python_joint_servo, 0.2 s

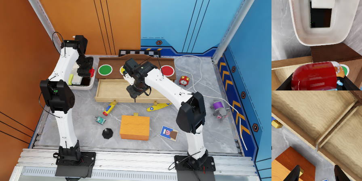R joints 43 117 113 -72 0 2, 319 3 165, 16 16 -97, 66 -75 -2, 57. L joints -3 123 124 -80 1 -90, 456 286 166, 17 -2 -98, 98 -3 17, 71. Camera -134 -26 905, 54 4 -84, 4 -100 -2
right.servo_j([0.752, 2.039, 1.965, -1.265, -0.005, 0.043])
right.gripper.move(0.057)
left.servo_j([-0.045, 2.155, 2.170, -1.396, 0.020, -1.570])
left.gripper.move(0.071)

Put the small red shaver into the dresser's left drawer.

right.servo_j([0.753, 2.029, 1.958, -1.261, 0.000, 0.048])
left.servo_j([-0.109, 2.044, 2.107, -1.418, 0.004, -1.656])
left.gripper.move(0.029)
